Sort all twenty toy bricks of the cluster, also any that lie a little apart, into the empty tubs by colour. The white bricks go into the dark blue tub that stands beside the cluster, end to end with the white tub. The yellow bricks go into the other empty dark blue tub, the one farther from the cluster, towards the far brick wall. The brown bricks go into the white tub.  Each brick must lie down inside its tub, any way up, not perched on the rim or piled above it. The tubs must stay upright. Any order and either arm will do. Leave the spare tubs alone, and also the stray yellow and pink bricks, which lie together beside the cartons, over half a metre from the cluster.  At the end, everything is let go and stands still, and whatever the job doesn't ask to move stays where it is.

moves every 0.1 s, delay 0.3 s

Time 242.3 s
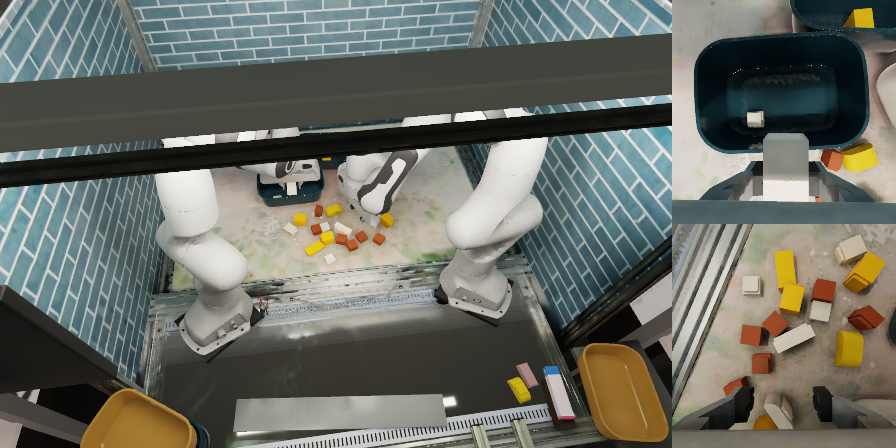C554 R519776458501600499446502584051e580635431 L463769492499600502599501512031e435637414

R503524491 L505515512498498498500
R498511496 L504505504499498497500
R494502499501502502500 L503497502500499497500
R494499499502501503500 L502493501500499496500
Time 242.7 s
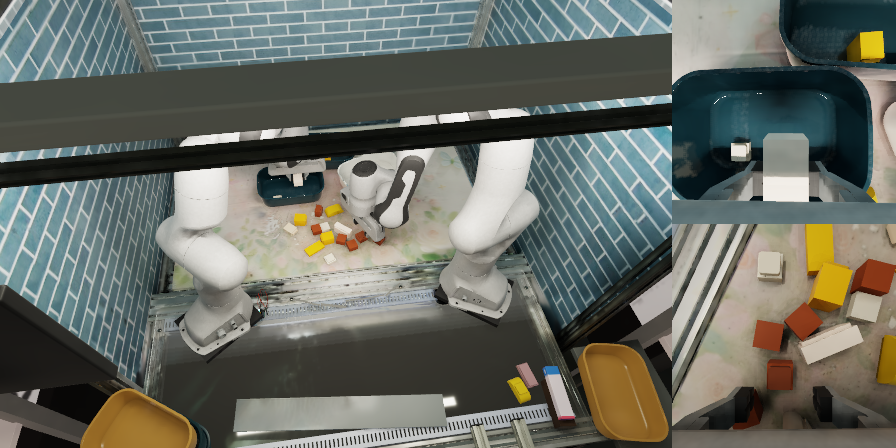C554 R523787453502600498445503583051e575639437 L465777503496600500599504515031e442643424

R495499498502501502500 L502493501500499496500
R496499497502501502500 L502493500500499496500
R497499497 L501494499500499497500
R498499498 L500494499
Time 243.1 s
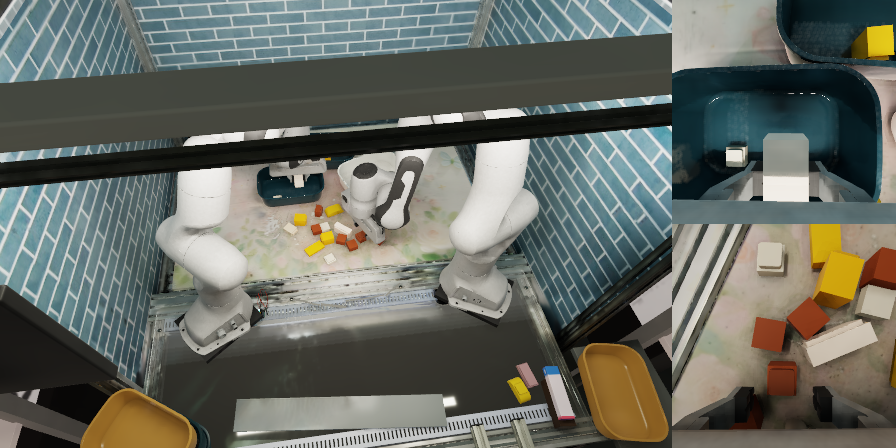C554 R523788453502600498445503583051e573640439 L465778503497600500599503516031e443644425

L500495498
L500496498
L499498497
L499500496
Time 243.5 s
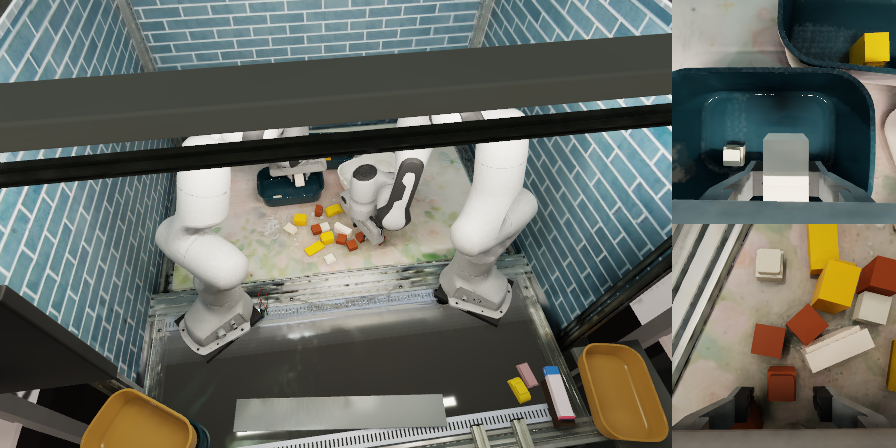C554 R522788452500600499445501584051e573640438 L466777504499600500598501517031e442644425

L498501495
L498501496
L499500497
hold
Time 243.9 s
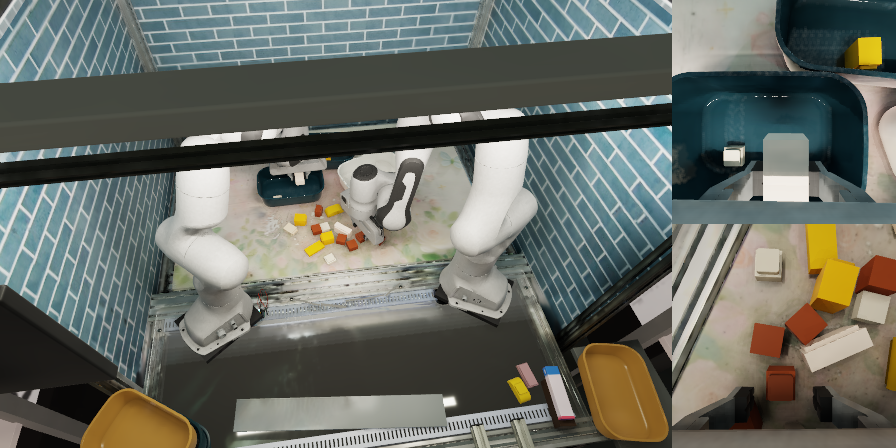C554 R522788453500600499446501584051e573640438 L466776504499600500599501517031e442644425

hold
hold
hold
hold
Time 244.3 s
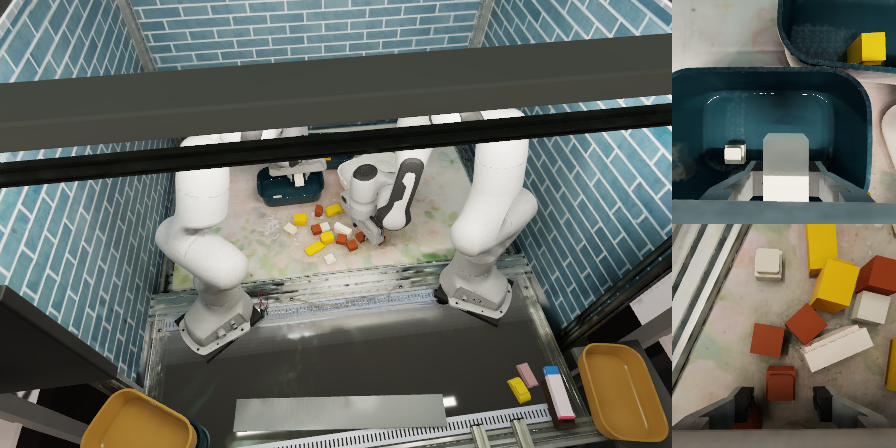C554 R522788453500600499446501584051e573640438 L466776503499600500599501517031e442644425

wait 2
R500504501 L501511504
R498508501 L503520508
R498513501 L503531508
R498518500 L503540508
R498521499 L502543509
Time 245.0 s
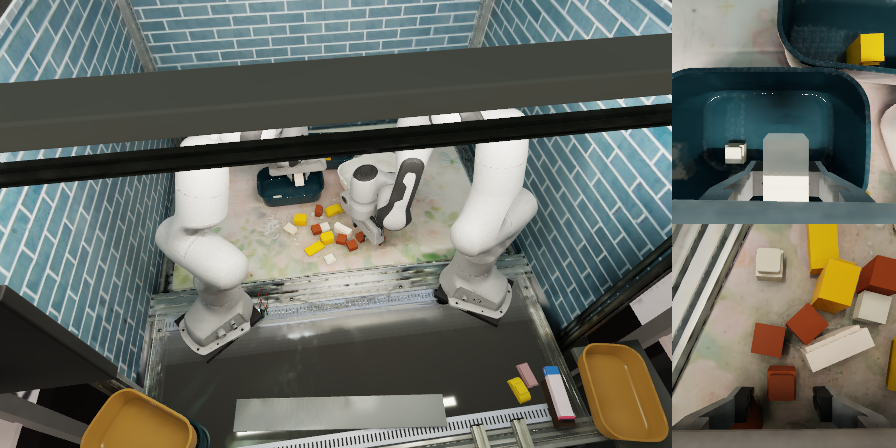C554 R522788453500600500445500584051e572640438 L466776503500600500599501517031e442644425

R497523499 L501543510
R496520500 L502535511
R494517502 L502527512
R493513503 L503518513
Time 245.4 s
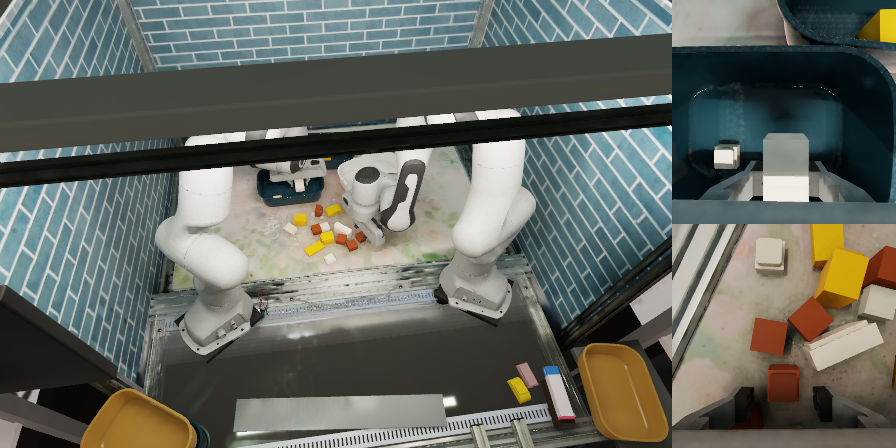C554 R523791452500600500445500584051e570642439 L466785501499600499599501517031e444647429

R493510504 L503512513
R493509504500501500495 L504509513502501500514
R494508504500501500495 L504508512501501500513
R494508503500500500491 L503509510501500500511
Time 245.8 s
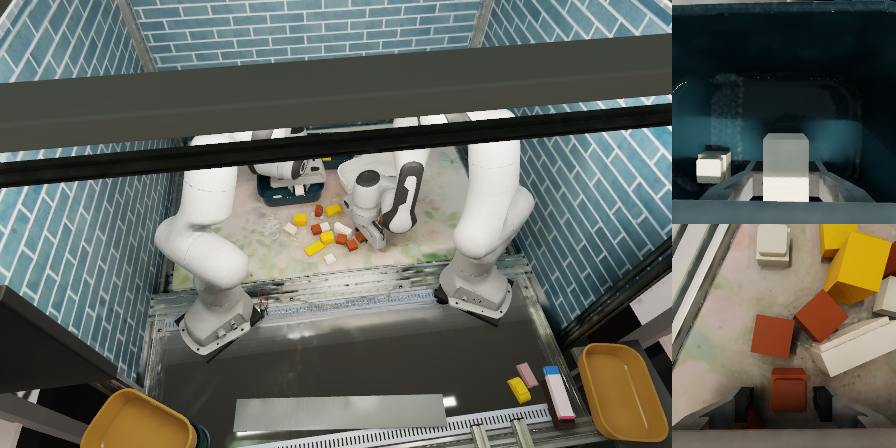C554 R524793452500600499446500584051e567643440 L465789501499600498599501517031e446650432

R496506501499500499493 L502509507
R498504500499500500492 L501507504
L500503501
hold
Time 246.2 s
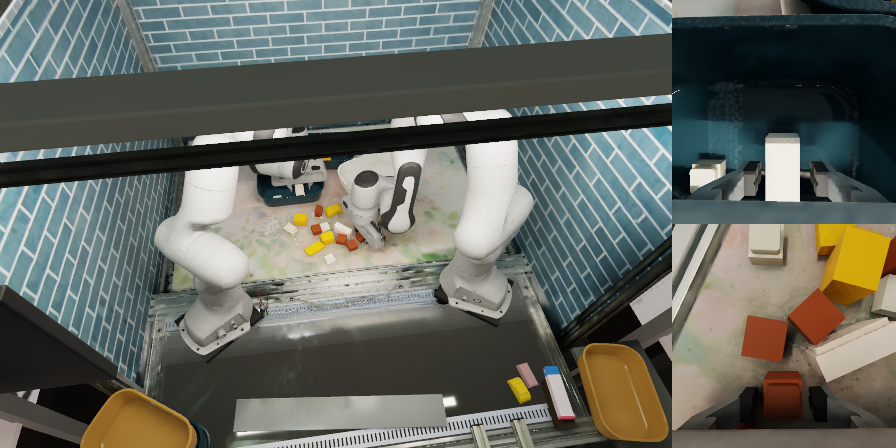C554 R522795453500600500446500584031e566645441 L466791504499600500599501516044e446652433

R500498500 L499499498
R500497500 L499499498
R501496500500500500495 L499499498
R502496500500500500495 L499499498
